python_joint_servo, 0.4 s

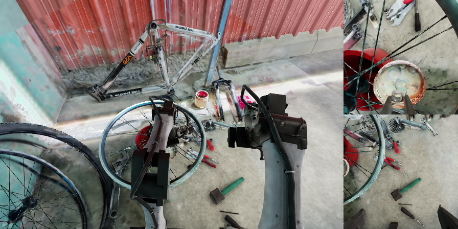R joints -14 78 99 -84 -6 -10, 279 -180 423, 48 0 -87, -3 -100 -1, 92. L joints -5 106 92 -68 5 67, 378 86 244, 13 -8 -99, -94 -32 -10, 14. Camera -64 49 924, 68 4 -73, 3 -100 -3
right.servo_j([-0.249, 1.362, 1.737, -1.461, -0.107, -0.183])
right.gripper.move(0.092)
left.servo_j([-0.081, 1.855, 1.611, -1.193, 0.085, 1.162])
left.gripper.move(0.014)

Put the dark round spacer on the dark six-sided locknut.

left.servo_j([0.027, 1.946, 1.771, -1.176, 0.140, 0.983])
left.gripper.move(0.012)
